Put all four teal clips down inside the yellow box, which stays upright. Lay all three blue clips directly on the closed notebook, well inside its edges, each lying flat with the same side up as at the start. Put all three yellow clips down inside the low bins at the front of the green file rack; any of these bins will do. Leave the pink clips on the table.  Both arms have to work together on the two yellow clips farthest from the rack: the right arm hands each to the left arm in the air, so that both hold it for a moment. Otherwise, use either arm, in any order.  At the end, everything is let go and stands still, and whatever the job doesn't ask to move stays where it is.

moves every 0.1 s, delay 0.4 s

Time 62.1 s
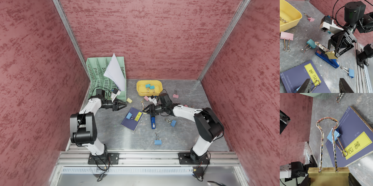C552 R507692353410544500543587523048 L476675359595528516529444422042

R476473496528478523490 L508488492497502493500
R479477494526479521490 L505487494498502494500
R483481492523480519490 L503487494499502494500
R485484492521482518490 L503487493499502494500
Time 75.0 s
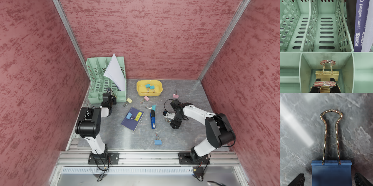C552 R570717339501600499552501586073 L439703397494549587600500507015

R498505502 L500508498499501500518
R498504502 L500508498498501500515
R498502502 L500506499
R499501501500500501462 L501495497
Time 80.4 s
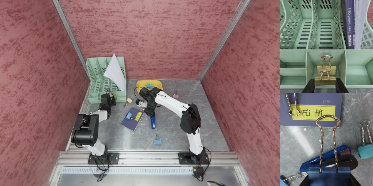C552 R517697354497600502540500592048 L439695391494546589600499507032

R477534503497504496490
R485535501497504495490
R493535499497503495490
R496535498498503496490
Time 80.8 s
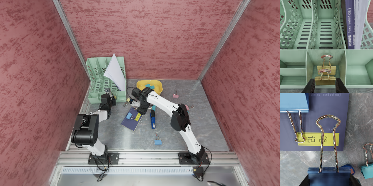C552 R505701357496600502542500591048 L439695391494546589600499507032

R498529497498502497490
R498526497498502498490
R498522497
R499521496498502497490
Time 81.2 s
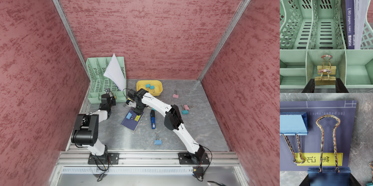C552 R499708359498600500544501590048 L439695391494546589600499507032

R500520496498502497490
R500519496499502497490
R500519496499501497490
R500519496498501497490
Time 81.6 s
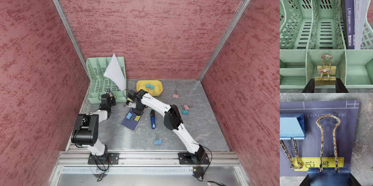C552 R499710359498600500544501590048 L439695391494546589600499507032

R499515497498501498490
R500512498
R500506499500501499514
R500500500500500500510
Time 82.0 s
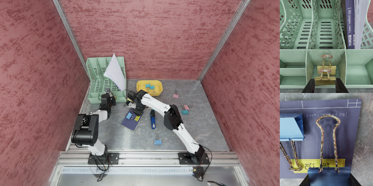C552 R499712359498600500545501589048 L439695391494546589600499507032

R500499500500500500507
hold
R503483502501499501500
R505469504502498502500
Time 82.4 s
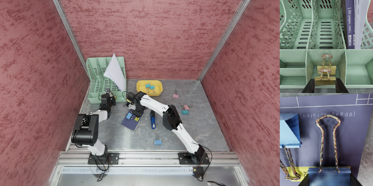C552 R499715358500600499546501589055 L439695391494546589600499507032

R506464504503497502500
R514456504503495503493 L508499501499503500500
R524451502502494502493 L517497502499506500500
R523454502502495502500 L516498502498506500500
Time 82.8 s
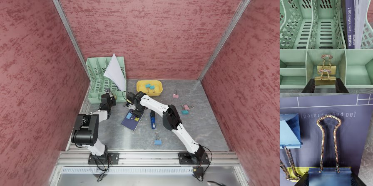C552 R499715358500600498546501589058 L439695391494546589600499507032

R529456506503493504500 L526502503496509500500
R533463507504490504500 L534507503493511501500
R536468507504488504500 L541510503491513502500
R536468511505487505500 L544510502490514502500
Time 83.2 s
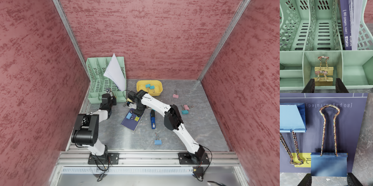C552 R502709358500600498543501590052 L442694392496546589600499504032

R537470512505485505500 L543509501490513502500
R537473510504485504500 L540508501491513502500
R539478509504485504500 L540509501491512502500
R541482508504485503500 L540511500491512502500
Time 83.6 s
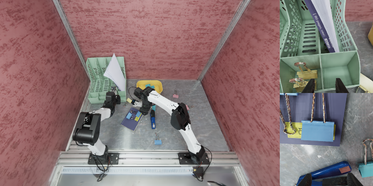C552 R513702358501600498537501593052 L453694394505548587600499494032

R540484506504486503500 L539512500491512502500
R540484507505486504500 L539515500491512502500
R540484508505486504500 L539517500491511502500
R539484508505486503500 L537519500492510502500
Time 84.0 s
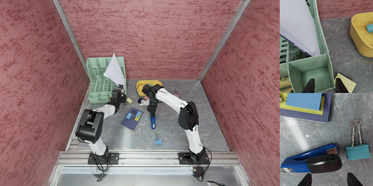C552 R526699360500600499527501596052 L466694396516553583598500482032

R539485509504487503500 L534520499492510503500
R541486507504487503500 L531521499493509503500
R540487505504487502500 L527519500493508503500
R542487505504487502500 L523519500494507502500
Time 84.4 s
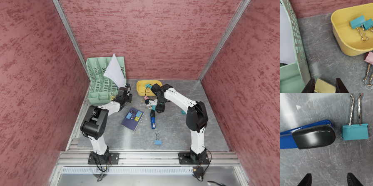C552 R542698361500600499517501599052 L482697398525559577595499470032

R541486505504487502500 L519518500495506502500
R541487505504488502500 L516517500496505502500
R542488504503489502500 L513515501497504502500
R542489503503488502500 L511513502498503501500
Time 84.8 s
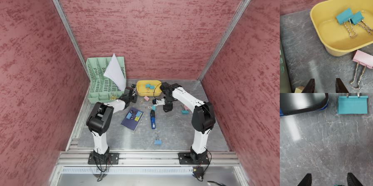C552 R554698363500600499510501599052 L490701399529562573593499463032

R540490503503489502500 L508511503498503501500
R541491502503489501500 L506510504
R541491503503489501500 L505509504
R536491502503489501500 L505508503
